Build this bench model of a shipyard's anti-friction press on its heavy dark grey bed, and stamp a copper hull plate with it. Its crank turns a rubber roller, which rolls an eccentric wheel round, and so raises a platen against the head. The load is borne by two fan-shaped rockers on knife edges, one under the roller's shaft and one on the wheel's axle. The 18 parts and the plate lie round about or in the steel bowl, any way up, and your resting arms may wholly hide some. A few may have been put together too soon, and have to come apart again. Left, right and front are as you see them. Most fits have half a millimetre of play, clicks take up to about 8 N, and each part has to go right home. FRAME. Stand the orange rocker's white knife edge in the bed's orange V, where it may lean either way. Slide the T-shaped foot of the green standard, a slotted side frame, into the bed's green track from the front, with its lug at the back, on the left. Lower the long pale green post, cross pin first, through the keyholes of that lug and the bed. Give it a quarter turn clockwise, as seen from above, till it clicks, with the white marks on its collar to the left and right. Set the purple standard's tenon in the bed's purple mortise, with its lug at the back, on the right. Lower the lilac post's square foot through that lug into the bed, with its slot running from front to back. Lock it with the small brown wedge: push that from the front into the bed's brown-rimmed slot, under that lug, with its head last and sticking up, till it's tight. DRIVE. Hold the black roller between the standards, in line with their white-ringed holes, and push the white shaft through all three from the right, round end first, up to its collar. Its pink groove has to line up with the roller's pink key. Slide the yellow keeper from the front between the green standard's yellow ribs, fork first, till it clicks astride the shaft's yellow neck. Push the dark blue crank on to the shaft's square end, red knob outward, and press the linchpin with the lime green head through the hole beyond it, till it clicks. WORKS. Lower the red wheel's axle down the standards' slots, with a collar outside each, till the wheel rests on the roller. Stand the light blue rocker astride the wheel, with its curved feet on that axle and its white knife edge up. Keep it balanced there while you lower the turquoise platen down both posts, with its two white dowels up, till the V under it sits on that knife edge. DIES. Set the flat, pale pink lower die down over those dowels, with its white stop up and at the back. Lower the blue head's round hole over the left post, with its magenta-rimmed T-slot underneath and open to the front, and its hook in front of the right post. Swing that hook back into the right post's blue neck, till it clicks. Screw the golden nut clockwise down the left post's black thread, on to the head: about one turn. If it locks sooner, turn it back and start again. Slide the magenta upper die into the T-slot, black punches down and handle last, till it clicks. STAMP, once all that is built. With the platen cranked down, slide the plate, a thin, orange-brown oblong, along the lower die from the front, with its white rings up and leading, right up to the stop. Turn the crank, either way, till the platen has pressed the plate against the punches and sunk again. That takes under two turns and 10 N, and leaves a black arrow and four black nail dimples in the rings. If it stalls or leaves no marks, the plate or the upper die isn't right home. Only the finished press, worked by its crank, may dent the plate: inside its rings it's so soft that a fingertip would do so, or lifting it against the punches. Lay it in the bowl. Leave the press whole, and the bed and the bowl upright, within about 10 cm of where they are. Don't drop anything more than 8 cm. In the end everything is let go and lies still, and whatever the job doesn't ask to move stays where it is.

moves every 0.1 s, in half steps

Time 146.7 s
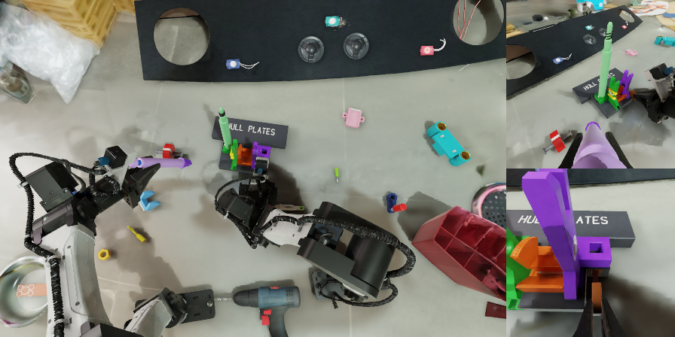C572 R506699313513547587599499486008 L445652303565535568573500431022

R503508488493502505493
R502508482494502503493
R503506478494502501493
R503504476
R503502476498502500493
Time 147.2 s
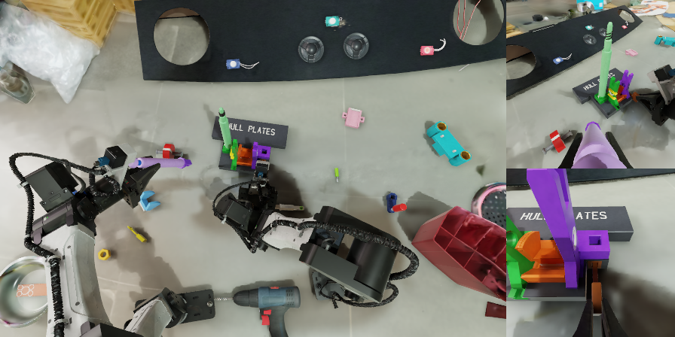C572 R506699309513549586599501485008 L445652303565535568573500431022

R503500478
R504498480500504500493
R504498480
R506498483
R511494489502508500493
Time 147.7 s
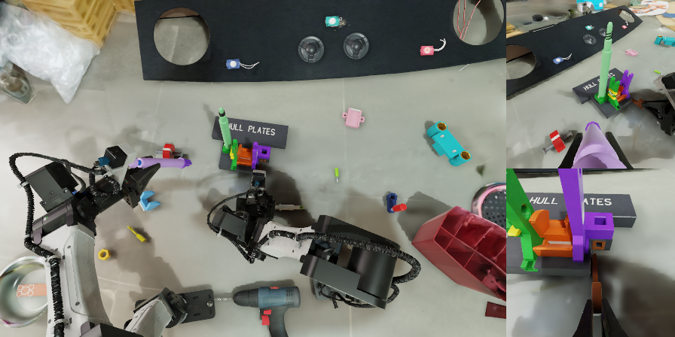C572 R504700303510551585599499489008 L445652303565535568573500431022

R517488496506512501493
R515486492508512501493
R514484488508512501493
R509482491508512501493
R506480499510510501493
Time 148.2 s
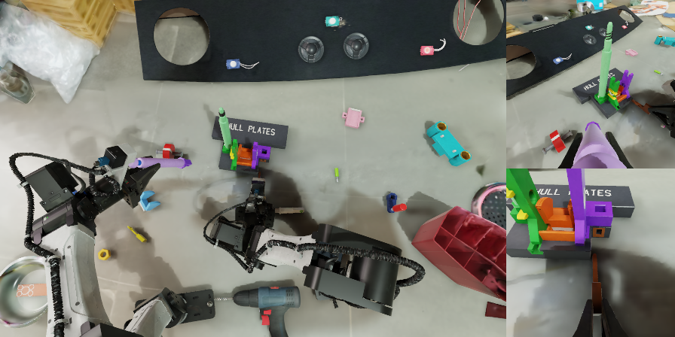C572 R503700297509553584599499490008 L445652303565535568573500431022

R507480509512510503493
R508480515512510503493
R508482521512512503493
R508482521512512503493
R508482521512510503493
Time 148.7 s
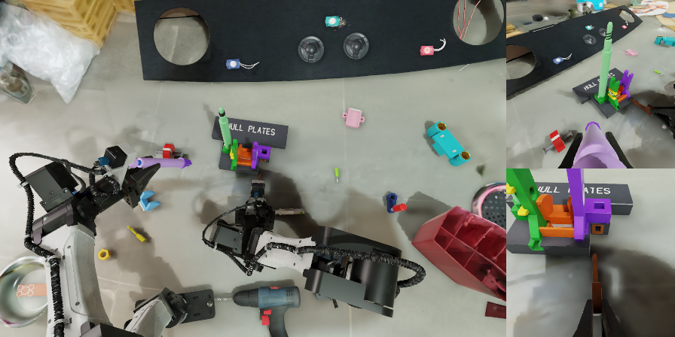C572 R503700296510554584599499489008 L445652303565535568573500431022

R505482523512510503493
R505482523512510501493
R504482519512508501493
R502482518512506501493
R500484516512504501493
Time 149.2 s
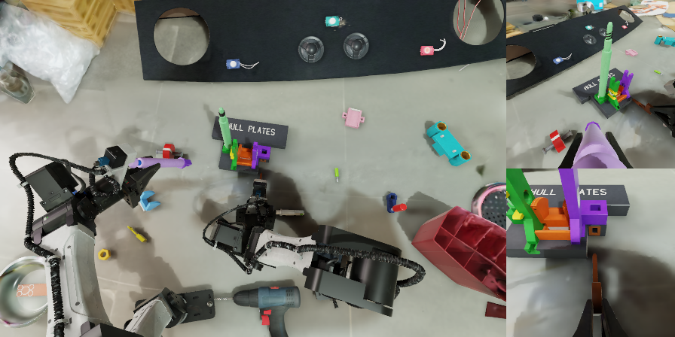C572 R504700297511553584599500487008 L445652303565535568573500431022

R496484514510504501493
R495484509510502501493
R495488507506502501493
R498492504
R498496502
